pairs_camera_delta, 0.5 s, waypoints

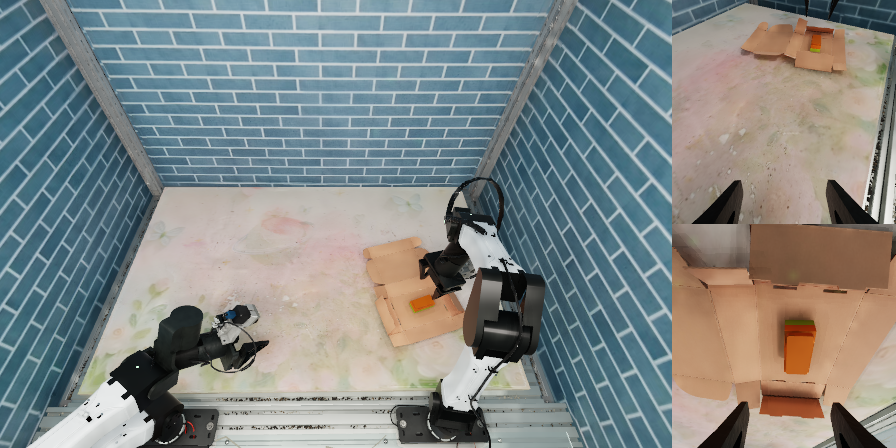R 250 166 891, -23 65 72, 36 75 -56, 59. L -178 248 767, 75 -4 66, 51 67 -54, 59. Camera 889, 2 -63 -78

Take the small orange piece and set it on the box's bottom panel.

R: position x=-3 y=+3 z=-12 rotation rx=-1.5 ry=+0.0 rz=+0.8 grip=+1 | L: position x=+0 y=+0 z=+0 rotation rx=+0.0 ry=+0.0 rz=+0.1 grip=+1
